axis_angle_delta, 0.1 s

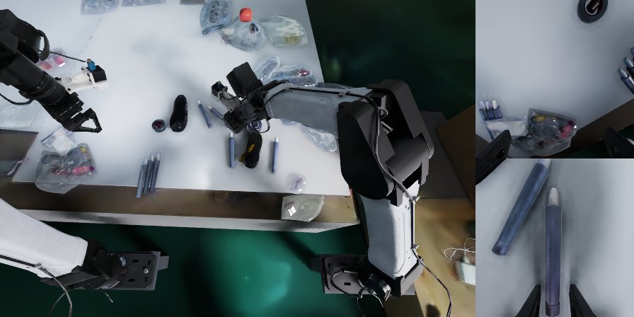R 439 31 14, 33 41 -85, 76 -65 -2, 31. L 358 405 138, 9 -2 -100, -66 -75 -4, 94. Camera 51 -3 554, 42 1 -91, 1 -100 -1

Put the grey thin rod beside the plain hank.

right position: 0.6 0.5 0.3; rotation: 0.40 -0.92 0.00 1.7
left position: 0.0 0.0 0.0; rotation: 0.07 0.67 -0.74 0.1; gripper: 9.5
